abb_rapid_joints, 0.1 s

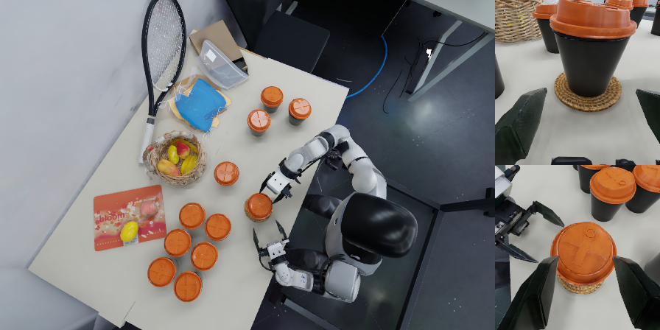R joints -58 -53 21 -30 70 66 18, 258 -4 148, 24 77 -60, 95 -31 -2, 48. L joints 14 7 13 -29 -4 8 -56, 221 82 54, 69 -71 -16, -72 -70 1, 81. Camera 277 126 955, 11 -24 -96, -91 -41 0
T_ROB_R: MoveAbsJ [-58.5,-53.4,21.1,-30.0,69.8,66.5,18.5], vmax, fine, tool0;
T_ROB_R: g_MoveTo 48.2;
T_ROB_L: MoveAbsJ [13.7,7.1,12.6,-29.1,-4.1,8.5,-56.4], vmax, fine, tool0;
T_ROB_L: g_MoveTo 80.8;

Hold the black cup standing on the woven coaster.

T_ROB_R: MoveAbsJ [-59.7,-51.4,22.4,-29.1,69.5,66.9,17.1], vmax, fine, tool0;
T_ROB_R: g_MoveTo 4.6;
T_ROB_L: MoveAbsJ [6.9,4.3,6.0,-24.3,2.7,9.9,-51.2], vmax, fine, tool0;
T_ROB_L: g_MoveTo 81.6;
